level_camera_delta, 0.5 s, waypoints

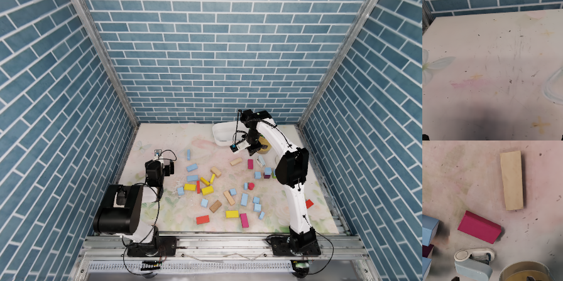R 207 751 549, 0 100 2, -38 -2 93, 47. L -259 787 502, -13 40 91, 99 11 10, 94. Camera 884, 1 77 64, 100 -1 0

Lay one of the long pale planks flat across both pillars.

R462513508504486501501 L500500500
